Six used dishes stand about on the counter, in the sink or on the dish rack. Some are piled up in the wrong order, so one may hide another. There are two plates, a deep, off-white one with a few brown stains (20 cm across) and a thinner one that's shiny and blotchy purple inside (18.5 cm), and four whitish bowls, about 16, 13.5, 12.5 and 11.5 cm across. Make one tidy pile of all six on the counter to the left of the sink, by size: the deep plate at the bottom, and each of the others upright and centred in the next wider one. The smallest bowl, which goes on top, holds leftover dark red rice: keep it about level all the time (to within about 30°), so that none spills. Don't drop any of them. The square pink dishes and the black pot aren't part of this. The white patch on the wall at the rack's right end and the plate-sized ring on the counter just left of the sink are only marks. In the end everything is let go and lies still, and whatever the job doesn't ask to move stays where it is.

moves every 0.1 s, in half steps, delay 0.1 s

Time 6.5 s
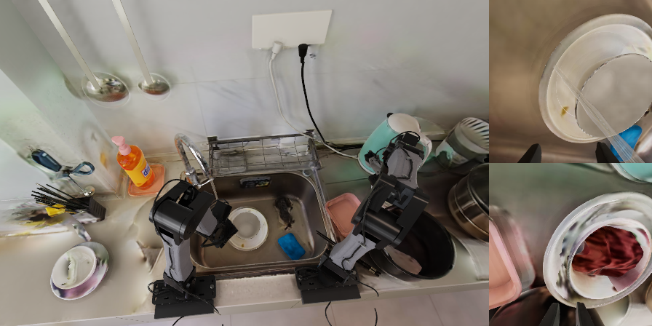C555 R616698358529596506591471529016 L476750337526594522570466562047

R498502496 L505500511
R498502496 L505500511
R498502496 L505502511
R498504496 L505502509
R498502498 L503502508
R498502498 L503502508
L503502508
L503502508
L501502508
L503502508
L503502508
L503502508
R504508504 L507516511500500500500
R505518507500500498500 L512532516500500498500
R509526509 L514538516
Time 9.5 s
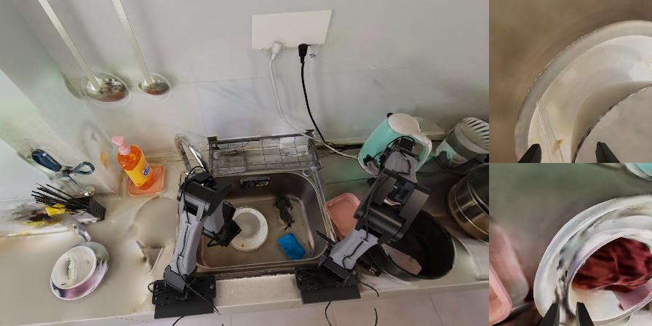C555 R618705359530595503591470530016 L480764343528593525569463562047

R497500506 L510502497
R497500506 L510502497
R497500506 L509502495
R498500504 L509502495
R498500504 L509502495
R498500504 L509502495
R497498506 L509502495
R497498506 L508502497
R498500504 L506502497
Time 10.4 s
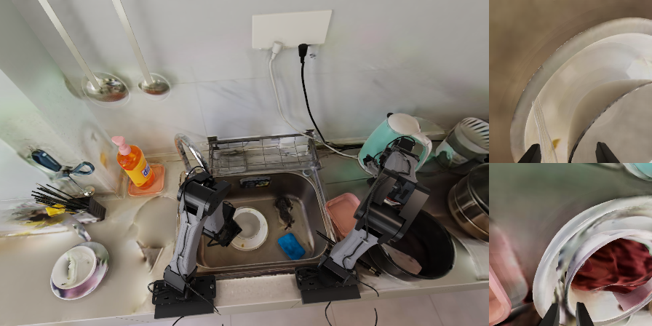C555 R618705359530595504591470530016 L481763343529593524569462562047

L504502498
hold
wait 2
R502506502
R504514502
R504512502
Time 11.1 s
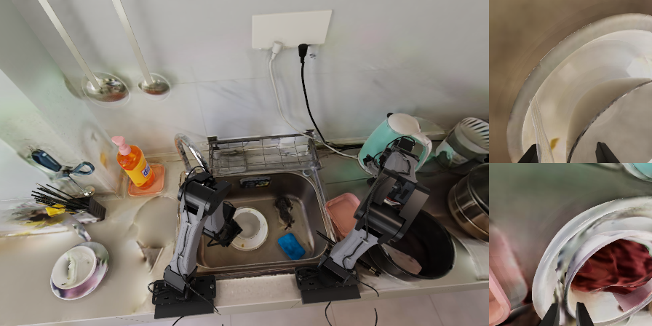C555 R619705359531595504591470529016 L481764343530592524569462562047

R505514505
R505516505
R505514505
R506516503
R508516503
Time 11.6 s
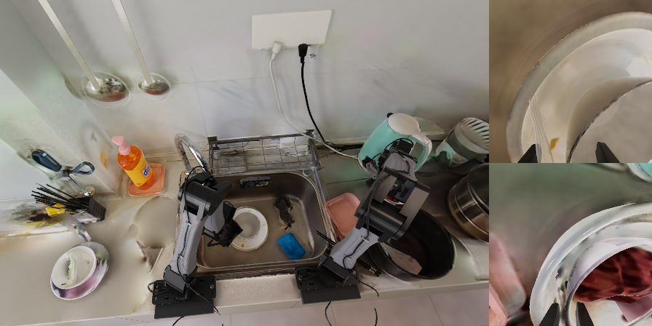C555 R619708359531595504590470530016 L481764343530592523569462562047

R508516501
R506512501
R504506500
R504504498
R504504498
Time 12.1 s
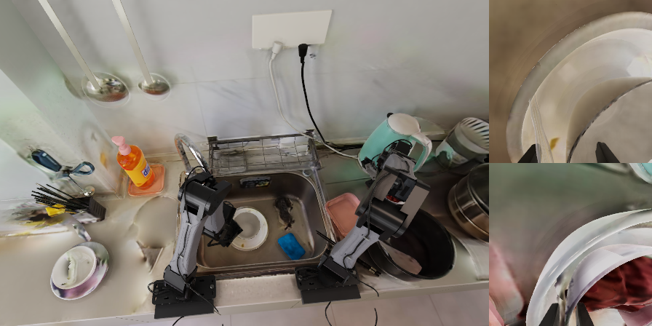C555 R619710360531595504590469531016 L481764343530592523569462562047

R504504496
R504502498
R504502496
R504502496
R502502496
R502502496
R502502496
R504502496
R504502498
R502502498500502500484 L500500500500500500460
R502502498500502500484 L500500500500500500460
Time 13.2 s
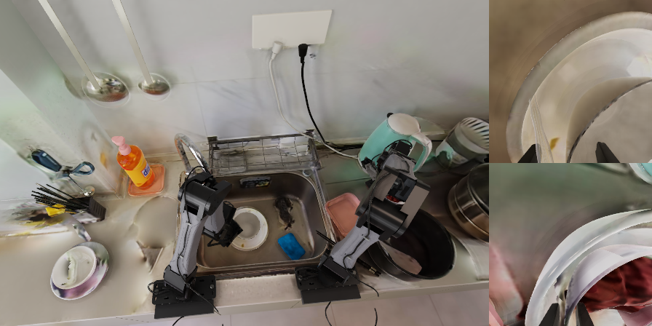C555 R620710360531595504590469531011 L481764343530592523569462562037

R502502498500502502494 L500500500500500500474
R500502498502502502494 L498500500500498500495
R500502498502502502494
hold
hold
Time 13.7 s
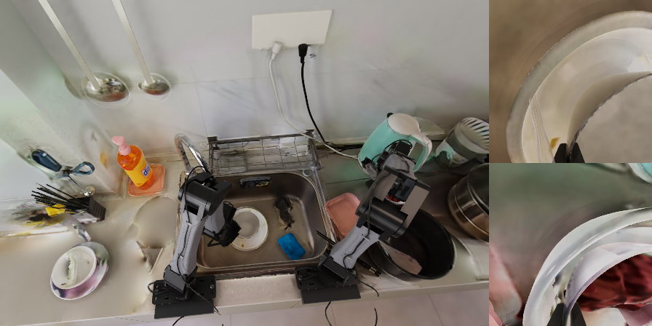C555 R620710360532595504590468531007 L481764343530592523568462562005

R500480498 L498474500
R500460498 L498450500
R498426498502498502494 L492410497
R498392502 L490376501504498500496
R485370510508484499494 L470360495504492500496
R472360517512472497494 L446364478498486504496
R460380517512466497494 L426394457491482507496
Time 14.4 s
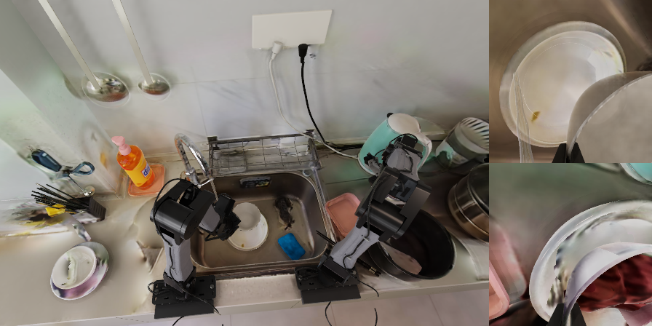C555 R619702360529596503590472533007 L482744345532590529566457561005

R454404517510464499494 L420422446485482508496
R451424521508464499494 L422440443485484508496
R461438522508470499494 L440462449485490508496
R463438526512470497494 L443458455489492507496
R462436532515468496494 L442452459491490505496
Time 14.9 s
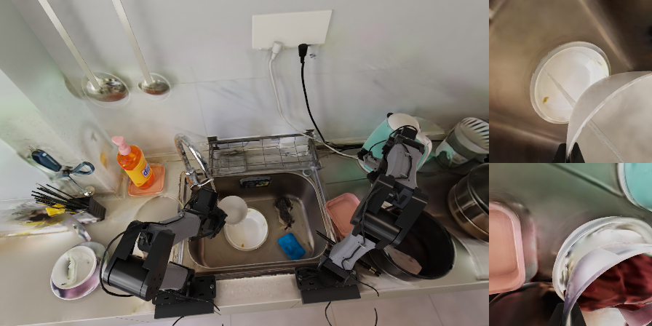C555 R612693360524597508584475549007 L470727341527591531558459570005

R458434535517464494494 L436436464496488502496
R462438532515470494494 L452440476500492500496
R464448532515468496494 L454438477500492500496
R462456532515466496494 L452434478500492500496
R458460535515462496494 L442424477502488500496
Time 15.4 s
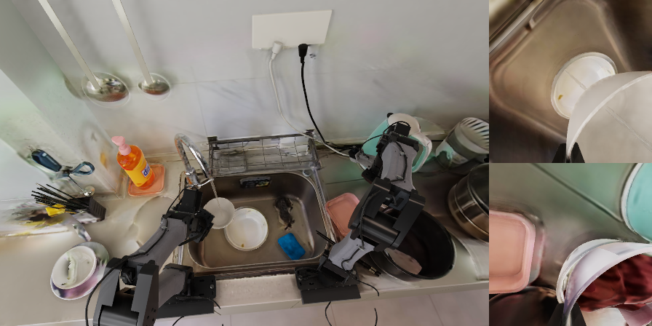C555 R606691364522597513574475562007 L458720335522593530550463578005

R462462532515468496494 L456434483502492498496
R462472534515468496494 L456440477502494498496
R461482538517466496494 L451442470500492498496
R459488544517462496494 L441436469500488500496
R458492548519458494494 L435434468502486500496
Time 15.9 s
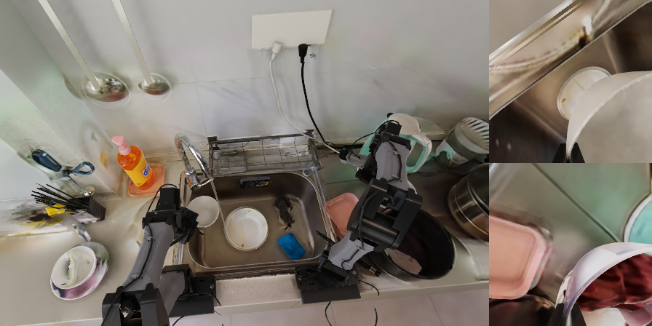C555 R600693367518597516562476575007 L446710332517593532539464585005

R462494552521458494494 L434440464502486500496
R464500552521458494494 L434448458502486502496
R468502551523462495494 L439456453502484502496
R470506549523462495494 L441460453502484502496
R470508547523464495494 L441464453502484504496
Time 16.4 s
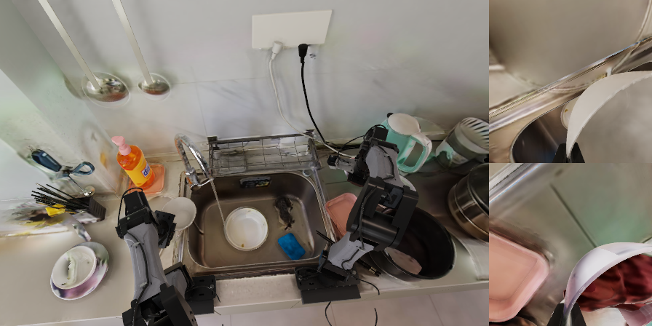C555 R593700370514597521544475586007 L430703325509594532520467592005

R472510533514472498494 L443468449502482504496
R473514521508478501494 L446472447503482506496
R480502520508486501494 L448478442501478506496
R486496520508490501494 L453480440503478508496
R487488525510492501494 L457480437503476510496
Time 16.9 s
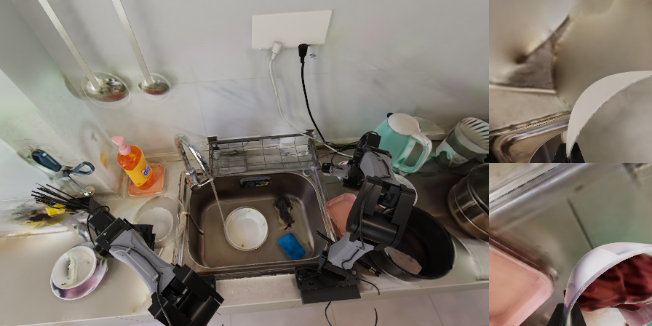C555 R590706370511597523534475591007 L415701314499595531499469595005

R489486525510492501494 L459480433503476512496
R489486525510492501494 L464480431503474512497
R489486523510494501494 L466478430502474514496
R489486523510494501494 L472478428502474516496
R489486523510494501494 L474476427502474516496
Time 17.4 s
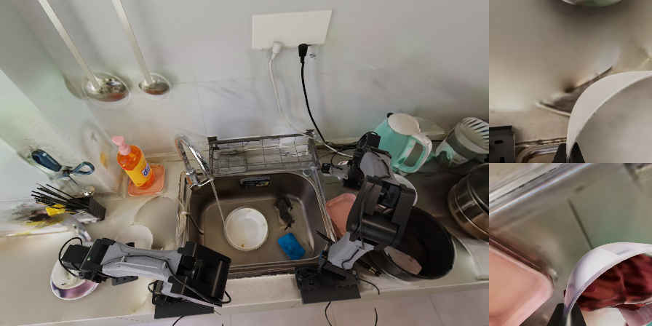C555 R590706371511597523533475591007 L405701298486595527474470592005

R487486523510494501494 L478474427502474516496
R487486523510494501494 L480474427502474516496
R487486523510494501494 L484476428502474516496
R487486523510494501494 L486476434502476516496
R487486523510494501494 L487478456502486514496
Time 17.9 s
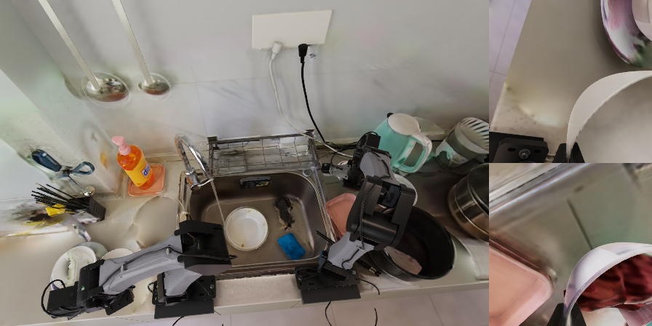C555 R590706371511597523533474591007 L402701280475595520451470582005

R490486519508496501494 L492484467505488511496
R494488513506498501494 L493490471507488509496
R499488510 L495490473507486509496
R503488508 L499494492507494507496
R503488508 L503496508507502505496
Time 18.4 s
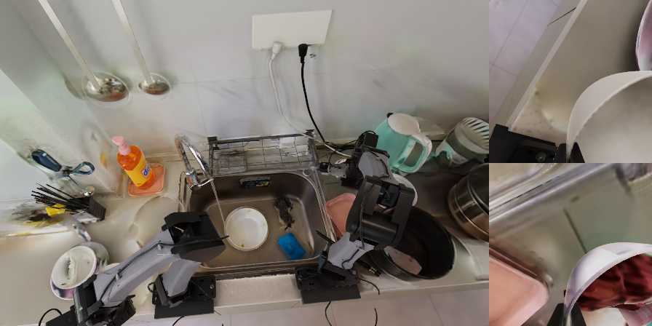C555 R588706372510596525532473591007 L403702272473595518439469573005

R503488508 L506498517510504501496
R503488508 L510502517510504499496
R503488508 L514506520513504495496
R503488508 L518508522513502495496
R503488508 L521510525515502494496
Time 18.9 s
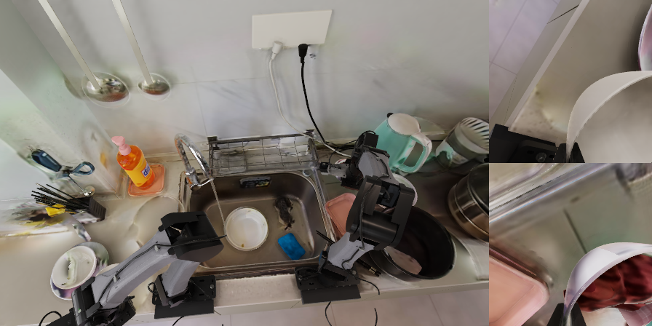C555 R588706372510596525532473591007 L403703272475595519438469572005

R503488508 L521506525513502495496
R503490508 L516502520512502497497
R501492506 L514500520510502499497
R500496502 L514500520510502499496
L514498518510502499496
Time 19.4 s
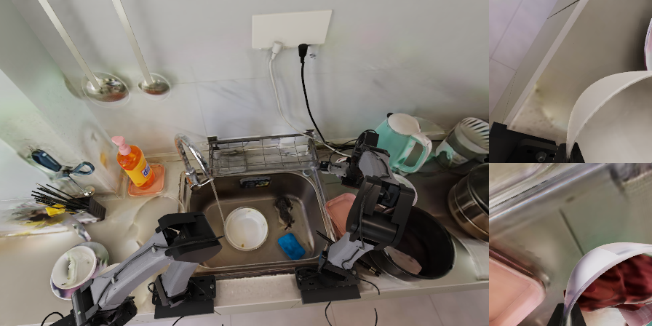C555 R589705373510596526531472591007 L404704273476595521437469571005

L514498518510502499496
L514498518510502499496
L514498520510502499496
L514498520510504499496
L512498518508504499497
L512498516508502499497
L512498516506502499496
L513498514506502499496
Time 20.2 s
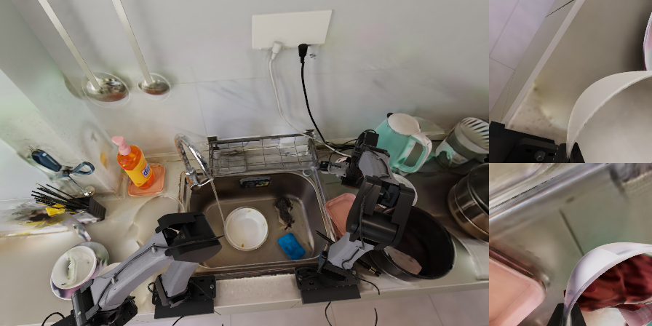C555 R589705373510596526531472591006 L404704273476595522438468571005

L513498514506502499497
L513498514506502499497
L513498514506502499497
L513498514506502499497
L511500513506502499497
L507498509
L503498506
L502498502
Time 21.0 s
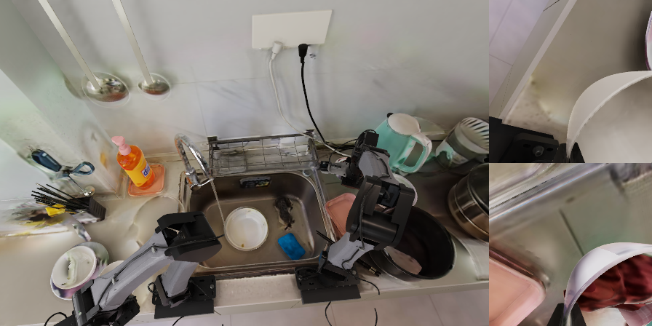C555 R589705373510596526531472591006 L405704275478594525438467571005

hold
hold
hold
hold
hold
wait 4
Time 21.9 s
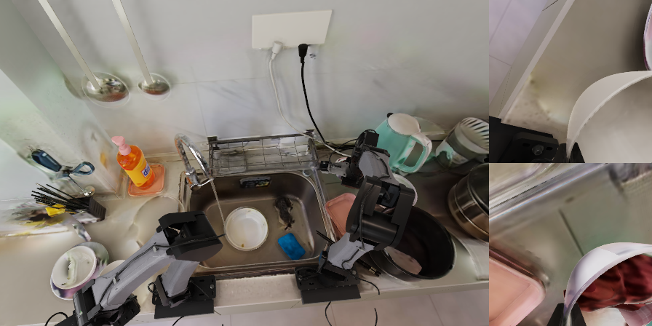C555 R589705373510596527531472591006 L405704275477594525438466571005

R502510500 L500508500
R502520500500500498494 L500518500498504500497
R502530500498502498494 L498526500498506500497
R500540496496502498494 L493528495496508504497
R497552488492504497494 L487528490493508505497
R498560482490504497494 L483528488493508505497
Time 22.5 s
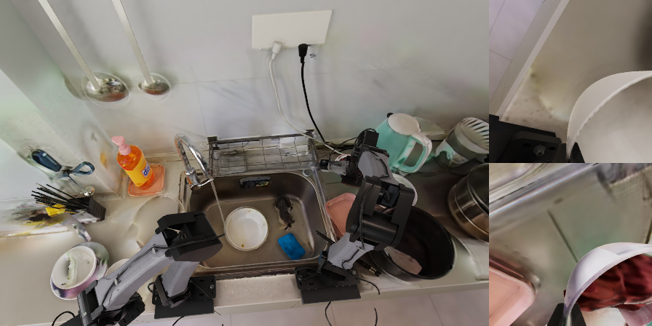C555 R589704376511595531530467590006 L408707277481594527438466571004

R500564480488506497494 L483528488494508503497
R504564482488508497494 L483528488494508503497
R506556483488506497494 L485520488494506503497
R504552480488506497494 L485512486494506503497
R505546478488506499520 L485508486494504503520
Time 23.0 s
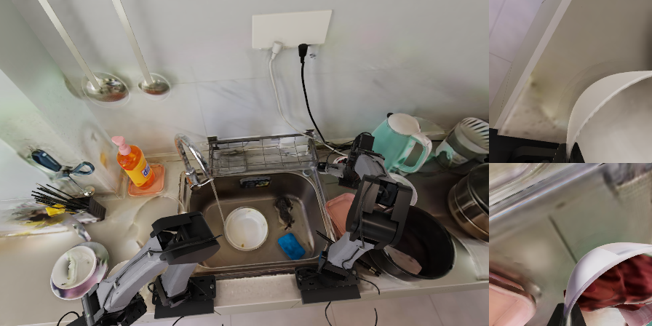C555 R588708376513594531530466589006 L408712276481594528440466573004

R503544478486506498520 L487506488494504503520
R503542476486504500515 L487506490496502502515
R499544470484504500500 L489506491
R500546468482504502500 L491506489
R500546466482504502500 L491508489494502499500
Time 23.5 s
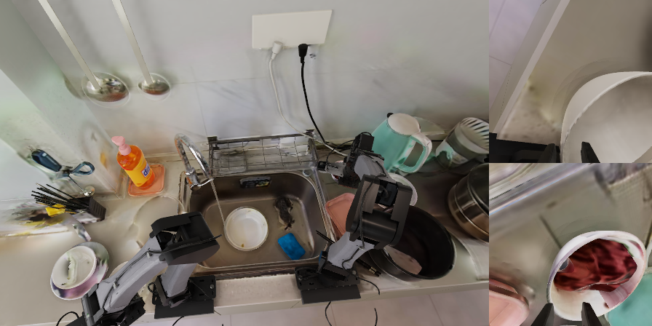C555 R589708378514593534530463588025 L407712276480594528442466574023

R496530461480504502500 L496484483494502499500
R495514457480504502500 L500460480494502499500
R490490450479506504500 L495434475494502501540
R484464448481506504500 L491416477494500499540
R470462444479512510500 L475420491496498498523
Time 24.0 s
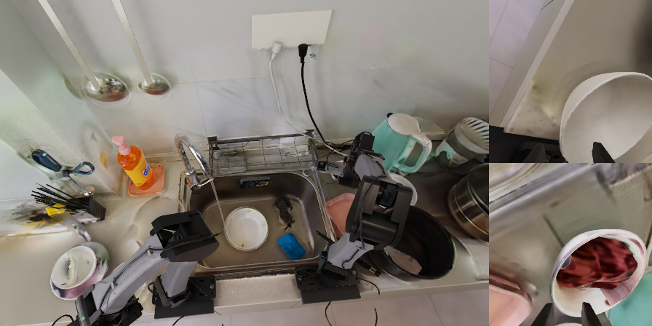C555 R588706377514593533531464588025 L405706274478594526442465574051

R457478439474518515500 L459430503498494496500
R455506434470520519500 L459450509503492492500
R442532427463528526500 L446464514503486490500
R430542425462534532500 L436470513503482492500
R425544431464536534500 L420476515501480494500
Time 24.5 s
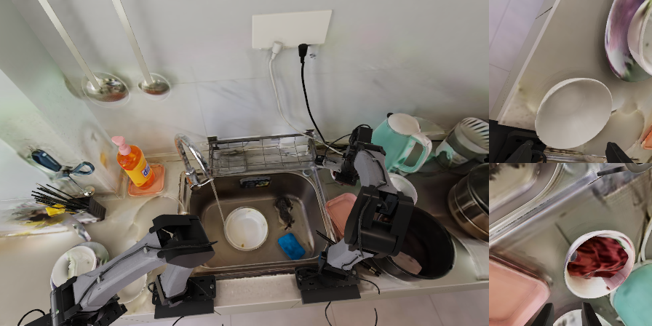C555 R581698373510595529540470586025 L397694275476593527443464574064

R429548437466536532500 L406480511498478498500
R437552438466536530500 L400486511498476500500
R429564435464536534500 L392494508496476504500
R421576430459538538500 L388500507493476505500
R414590424455540539500 L392514508491478507500
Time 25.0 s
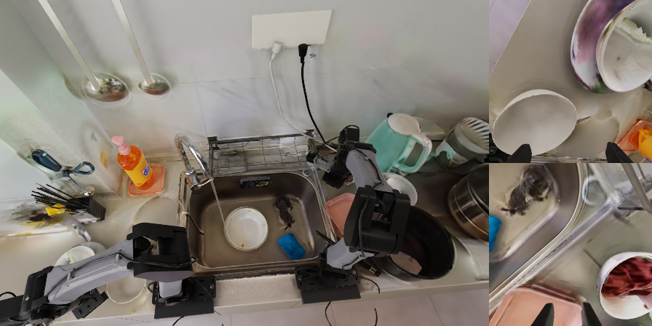C555 R569700370498597523559482579025 L384691282479593530437464568064

R412596421453542541500 L397526506491478509500
R414598424453542541500 L415544502489482509500
R418594430455542539500 L426558497487484509500
R419590438457542537500 L445548492487488507500
R418590442459542538500 L461538487487490505500
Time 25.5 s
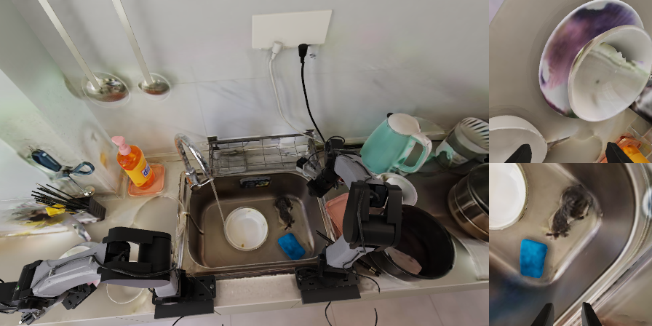C555 R554711363480597511575508565025 L372697286476592530433462564064

R420590442459542538500 L468520484487492507500
R420590442459542538500 L474516485487492505500
R422588445459540538500 L480516486488494503500
R422586447459540538500 L482516486488494501500
R423586449459540538500 L482516486488494501500
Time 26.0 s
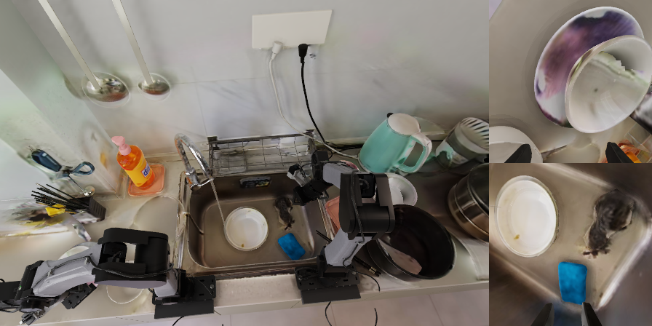C555 R540723360462592505583532546025 L370698286474592530432461562064

R423586449459540538500 L482516486488494501500
R427588449459538538500 L482516486488496501500
R431588450461538538500 L484516486488496501500
R439592451463536538500 L482516486488496501500
R447590454466534536500 L482516486488496501500
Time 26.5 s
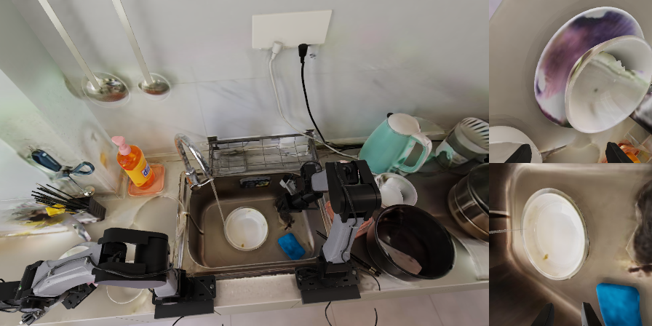C555 R527737356444583502581555522025 L370698286474592530432461562064

R462566459473524527500 L482516486488494501500
R472560461477520524500 L482516486488494501500
R478556461480516520500 L482516486488496501500
R483564452478512518500 L482516486488496501500
R490552445476508513500 L482516486488496501500
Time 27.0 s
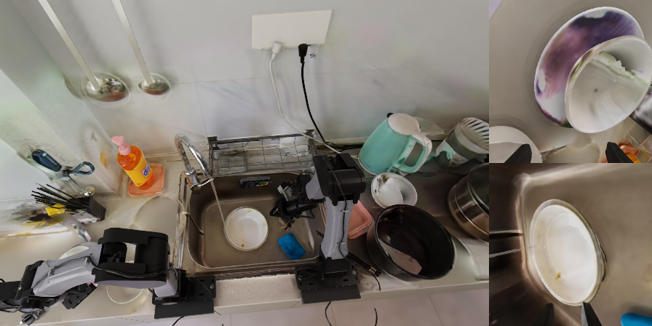C555 R520747357432573506574567507025 L370698286474592530432461562064

R494544447479504510500 L482516486488496501500
R498540447481502508500 L482516486488496501500
R500546444479502506500 L482516486488496501500
R501546442477502503500 L482516486488494501500
R502542444478502501500 L482516486488496501500
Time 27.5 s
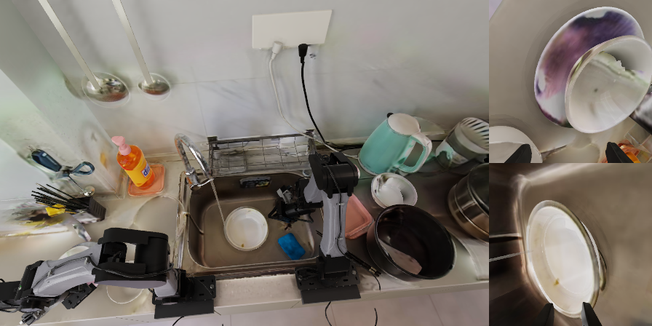C555 R519753357430571507571570505025 L370698286474592529432461562064

R502540446480500502500 L485514488490496501500
R502542446480500502500 L487512488490496501500
R502540446480500502500 L487512488490496501500
R502534450480500502500 L487510490490496501500
R502526452480500502500 L487510490492496501500
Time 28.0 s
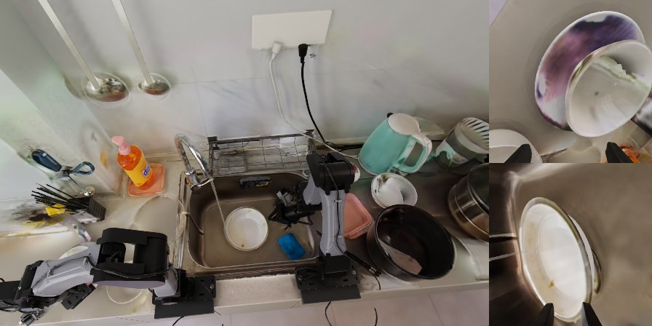C555 R519756356430571507571570504025 L370699286474592528432462563064

R502524452480500502500 L489510491492496501500
R502524448480500502500 L489510491492496501500
R502524446480500502500 L489510489492496501500
R502524446478500501500 L489510489492496501500
R502524444478500501500 L489510489492496501500
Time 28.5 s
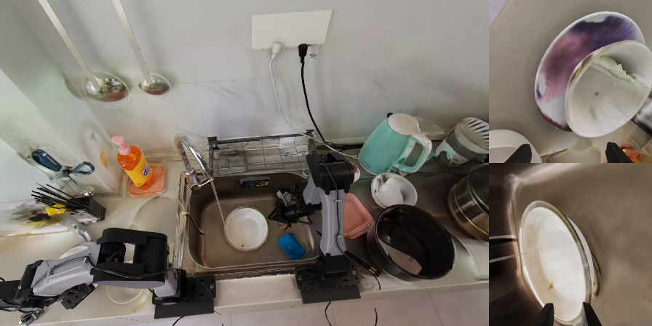C555 R519756357430571508571570505025 L370699286474592528432462563064

R502524444478500501500 L489510489492496501500
R502524444478500501500 L489512489492496501500
R502524444478500501500 L491510491492496501500
R502524444478500501500 L495510495
R502522448480500502500 L496508498
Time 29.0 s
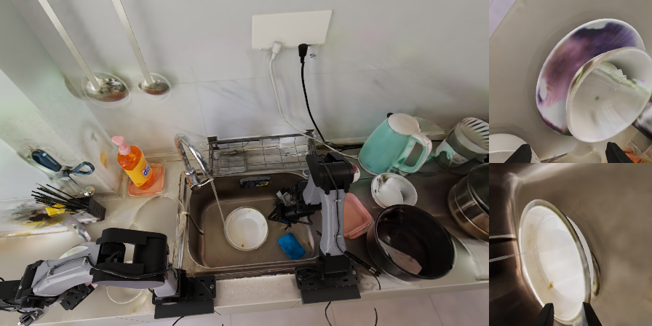C555 R519757356429571507571570504025 L369699285473593526432462563064

R503514456484500502500 L496506498
R501506470490500501500 L496506498
R500502480492500501500 L496506498
R502502482492500501500 L496506498
R502502482494500501500 L498506498
R502502482494500499500 L498506498
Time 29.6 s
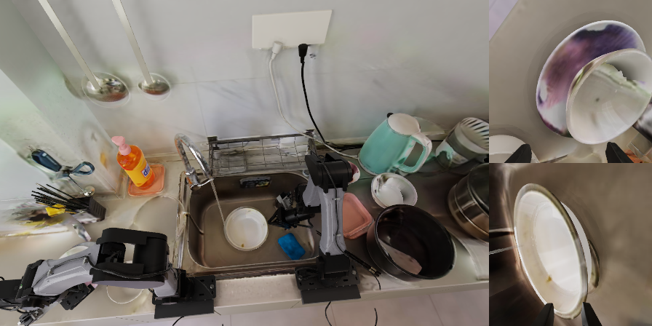C555 R519759353429570503570571501025 L368700285472593525432463563064

R502502482494500499500 L498504500
R502504482494500499500 L498504500
R502504482494500499500 L498504500
R502504482494500499500 L498504500
R502504482494500499500 L498504498
R502504482492500499500
R502502486494500499500
R501502488
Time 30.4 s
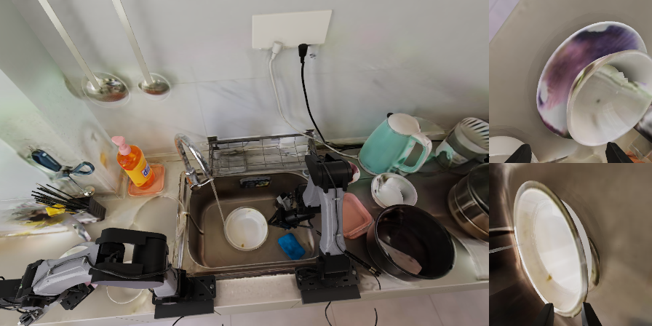C555 R519759352429570503570571501025 L368700285472593524431463563064

R501502488
R501502488
R501502488
R501502490
R501502490
R501502490
R501502490
R501502490
R501502490
R501510492495500493500 L496512504500500498488
R501516494493502487500 L491524507500500498488
R500522496494502483500 L489532509498500498493
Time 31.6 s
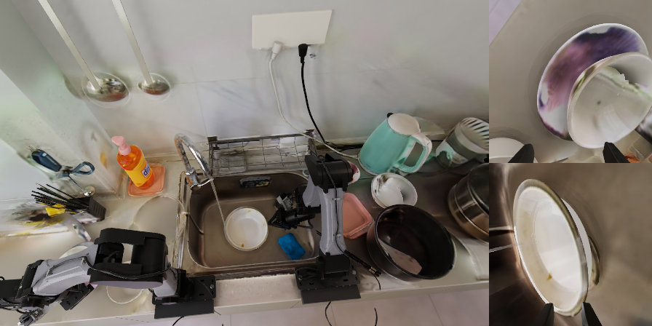C555 R519759351429570502570571500025 L368701285473593524431464563056

R504526500495502477500 L489532509
R507522507498502482500 L489518505
R509522511500502480500 L490514503
R510522515500502482500 L490514503
R508522517500502482500 L492518503
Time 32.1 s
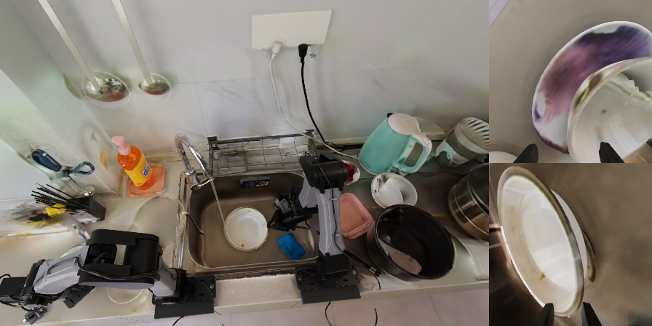C555 R518762349434575499575566498025 L367706286474594523431465563053

R508516517502502484500 L492518503
R509512513501502488500 L492518503
R509508511501502490500 L489516505498500502500
R509508511501502492500 L491514505
R507506511501502492500 L494508503
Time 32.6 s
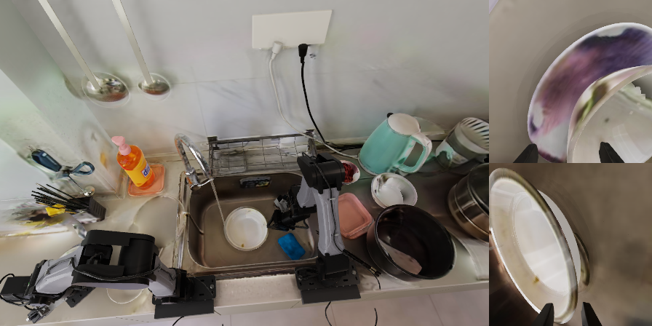C555 R518763350437578499578563498025 L365710287474594523431466563053

R507506513503502492500 L496502500
R507506513503502492500
R507506513503500492500
R507506513503500494500
R507506513503500494500
R507506513503500494500
R505506513503500494500
R507506513503500494500
R507506513503500494500
R505506513503500494500
R507506513503500494500
R507506513503500494500
R501512512503500494500
R494518513503500494500
R492522513503500494500
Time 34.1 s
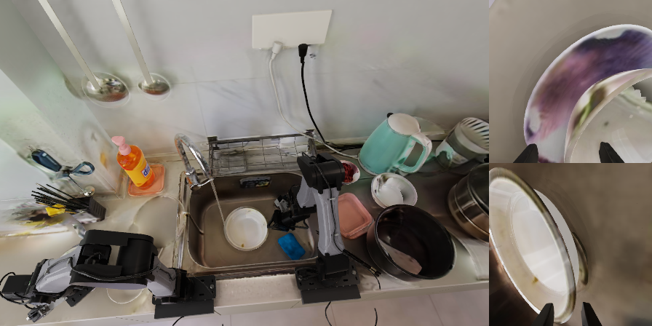C555 R518764349438578498578562497025 L365711287474594522431466563053

R490522519505502495500
R491520523509502495500
R491520529511502495500
R492518531511502495500
R492518531511502495500
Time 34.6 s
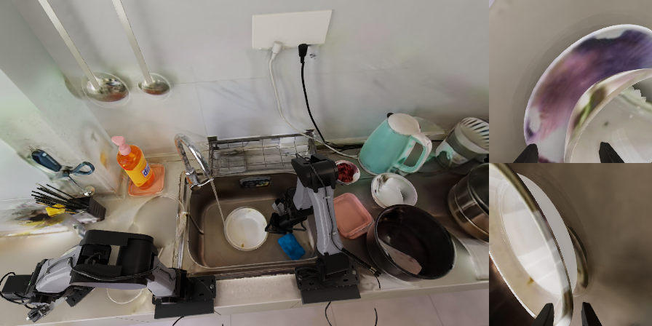C555 R516767347438579495579561495025 L365711287474594522431466563053

R490516531511502495500
R493516529511502495500
R497512528511502495500
R501508528511502495500
R501504528511502495500
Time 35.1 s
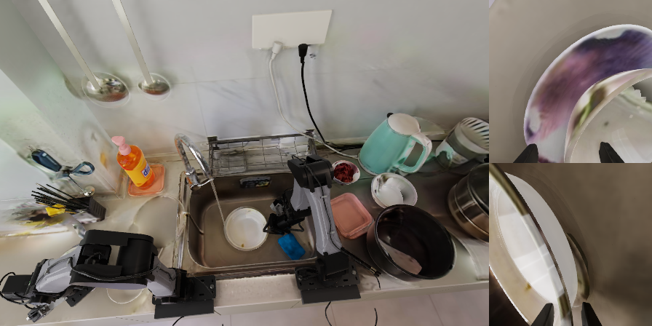C555 R514770348438579495579561495025 L365711287474594522431466563053

R501504528511502495500
R503504527511502495500
R503504527511502495500
R503506525509502495500
R503506525509502495500
